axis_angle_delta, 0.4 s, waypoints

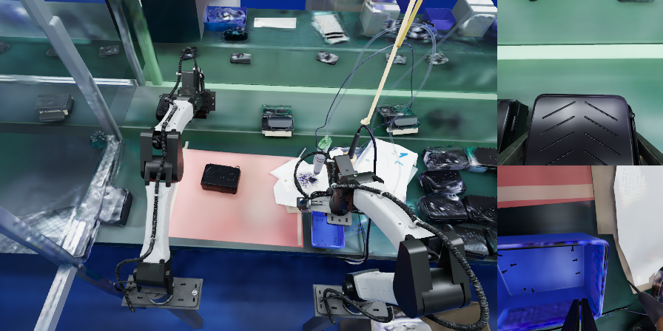R 229 -213 60, 17 -1 -99, 98 -6 17, 3. L 678 241 70, 76 1 -65, -1 -100 -2, 88. Camera -164 23 891, 56 2 -83, 5 -100 1

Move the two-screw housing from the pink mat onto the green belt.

right position: 0.6 5.0 4.1; rotation: 0.57 0.82 0.09 3.3; gripper: 0.0
left gripper: 8.2
